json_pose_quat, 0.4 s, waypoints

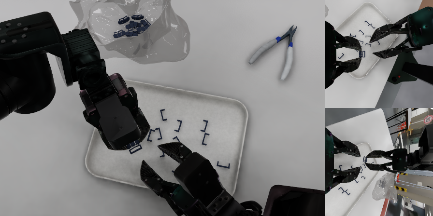R 371 72 60, 61 61 -50, 71 -71 0, 37. L 407 120 47, -22 -17 -96, -48 88 -4, 27. Camera 152 -6 852, 37 8 -92, 3 -100 -7
{"right": {"position": [0.371, 0.072, 0.060], "rotation": [0.192, -0.801, -0.332, -0.460], "gripper": 0.037}, "left": {"position": [0.407, 0.120, 0.047], "rotation": [0.129, 0.242, -0.960, 0.054], "gripper": 0.027}}

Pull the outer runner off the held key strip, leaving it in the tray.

{"right": {"position": [0.379, 0.076, 0.058], "rotation": [0.191, -0.801, -0.332, -0.460]}, "left": {"position": [0.412, 0.108, 0.049], "rotation": [0.162, 0.374, -0.911, 0.066], "gripper": 0.016}}
